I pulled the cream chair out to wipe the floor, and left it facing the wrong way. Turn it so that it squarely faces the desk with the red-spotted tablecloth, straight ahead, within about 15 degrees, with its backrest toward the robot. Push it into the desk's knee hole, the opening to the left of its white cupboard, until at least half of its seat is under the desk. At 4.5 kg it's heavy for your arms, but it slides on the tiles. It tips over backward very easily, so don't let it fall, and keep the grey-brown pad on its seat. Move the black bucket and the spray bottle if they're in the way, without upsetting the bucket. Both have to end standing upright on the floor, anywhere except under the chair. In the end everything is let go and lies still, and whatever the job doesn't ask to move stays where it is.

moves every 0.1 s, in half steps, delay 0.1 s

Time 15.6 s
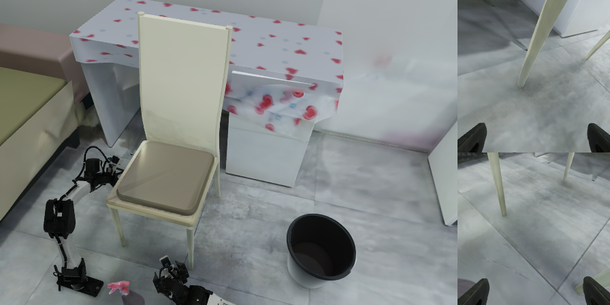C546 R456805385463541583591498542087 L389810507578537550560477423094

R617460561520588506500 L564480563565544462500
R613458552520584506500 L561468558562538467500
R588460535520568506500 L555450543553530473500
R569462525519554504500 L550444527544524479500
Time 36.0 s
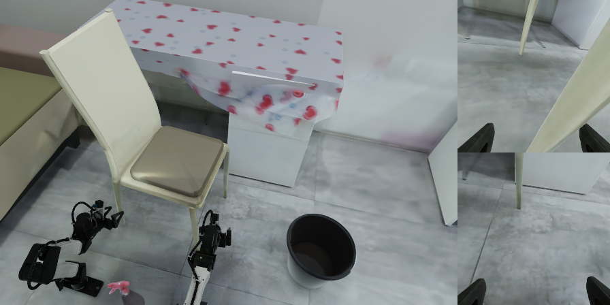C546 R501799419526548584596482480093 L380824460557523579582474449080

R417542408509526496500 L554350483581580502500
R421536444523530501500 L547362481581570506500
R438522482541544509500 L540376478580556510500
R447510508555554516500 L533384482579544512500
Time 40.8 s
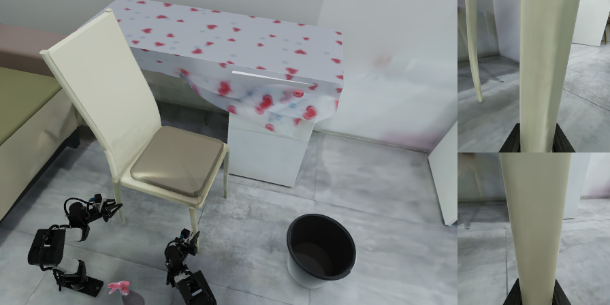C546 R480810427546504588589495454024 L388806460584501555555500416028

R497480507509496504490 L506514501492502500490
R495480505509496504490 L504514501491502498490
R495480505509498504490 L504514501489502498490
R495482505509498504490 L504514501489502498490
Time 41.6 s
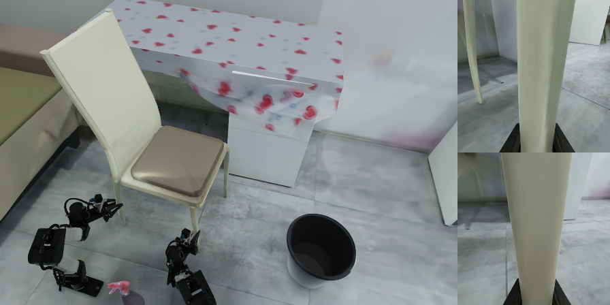C546 R481810427546503589589495454024 L388806460584500554554501416027

R511484514507496504490 L514516482489502498490
R526484525507494504490 L522522470487500499490
R535486529510492506490 L527528457487500497490
R539488536510490506490 L530530446485500497490
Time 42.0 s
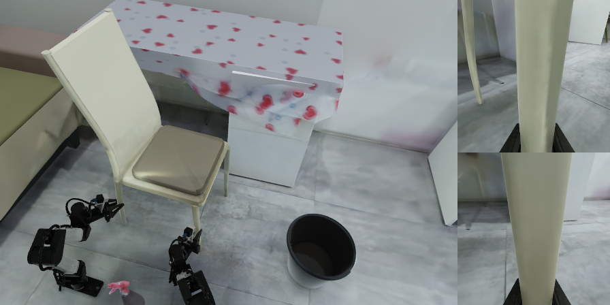C546 R484810430542503590590495458024 L390806460583501556556503417027

R540488538510490506490 L533534437485502497490
R536492539508490506490 L531534437483500498490
R534492539508490506490 L531534439483500496490
R532494542506490507490 L537534430482498494490
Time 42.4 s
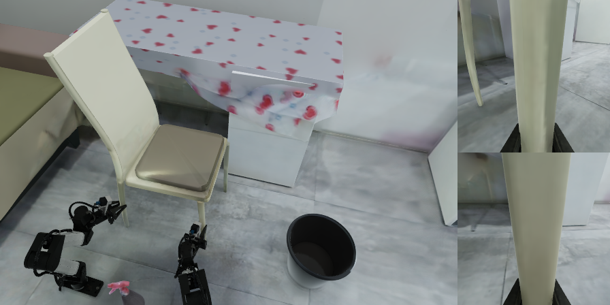C546 R489810436534501594594495466024 L393806459580500561561505421026

R533498546504488507490 L533538431480490494490
R528496549502488508490 L530534444481496496490
R528498551502488510490 L533538441481494496490
R521502553500488508490 L531538448481496496490
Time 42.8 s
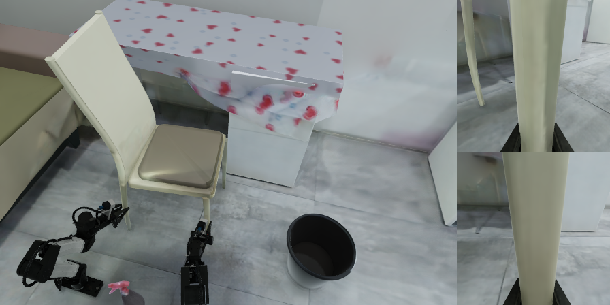C546 R494810441526499596596495474024 L397806454572500570570505428026

R519506553500488508490 L530536454482498494490
R515504554498486509490 L531536456482498494490
R517506554498486509490 L537534448484500493490
R517512554496486509490 L532538451482494494490
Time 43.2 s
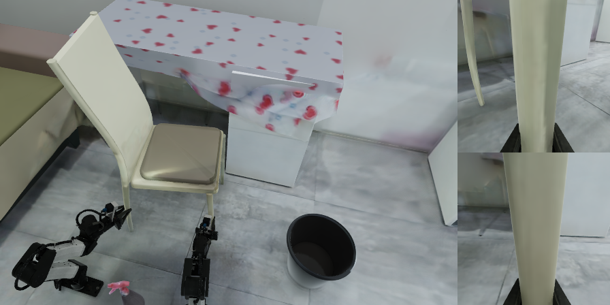C546 R498810447519498598598495481024 L400806454569500572572505431026

R515514554496486509490 L541530437486492491490
R515518554494486510490 L534536443484484493490
R507522556494486510490 L526536455485492495490
R506522560492484510490 L529536456484490493490
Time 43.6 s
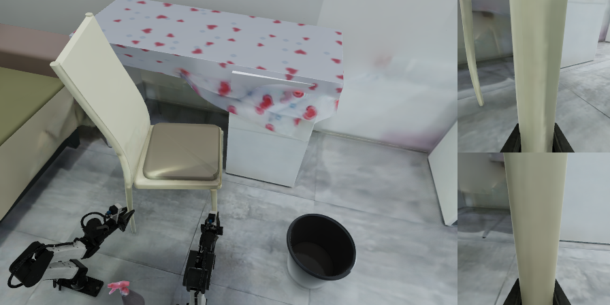C546 R502810453512496599599495488024 L404806451560500580580505440026

R504524561490484511490 L535536455484496493490
R502530563488480509490 L531540458484488493490
R501530566488482509490 L529538466486492493490
R500532570486482509490 L537536467486492493490
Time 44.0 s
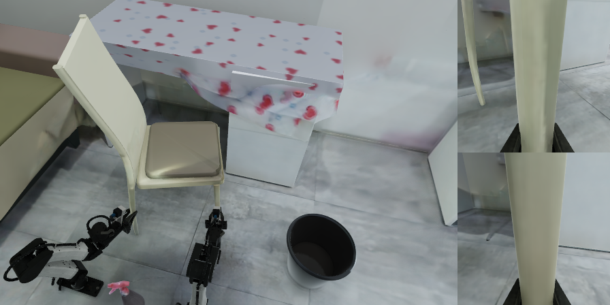C546 R504810460504494600600495496024 L406806450554500584584505446026

R495538575486478509490 L536534469486486493490
R493542578484480510490 L534532478486488495490
R489542583483480508490 L531530484486488493490
R487542585481480508490 L539530483486488493490
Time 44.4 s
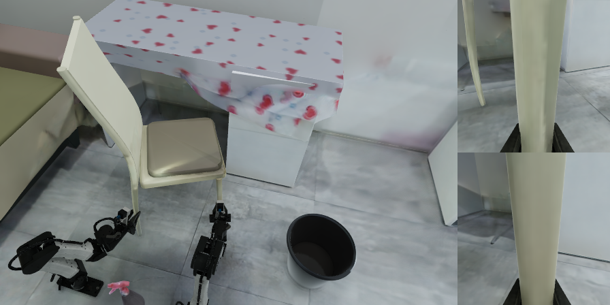C546 R506810470493492599600495506024 L409806450545500589589505455026

R487546587479480509490 L545534483488482491490
R485552586478480509490 L540528489489480490490
R474556582477482507490 L532520495489486490490
R473558586475482508490 L535524500490484492490
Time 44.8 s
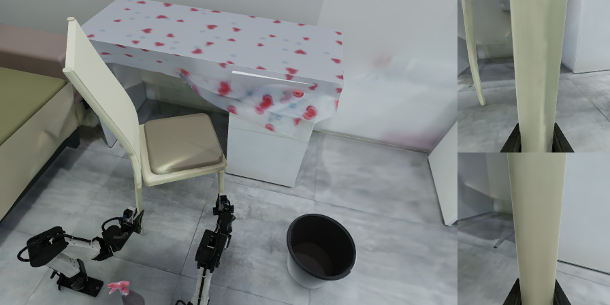C546 R508810481484491598599494516024 L414806451534500594594505466026

R469564585475482508490 L530522505490488492490
R464568584475484508490 L527520510490488492490
R460572585473484508490 L526518513492490492490
R460576583471484507490 L524516515492490492490
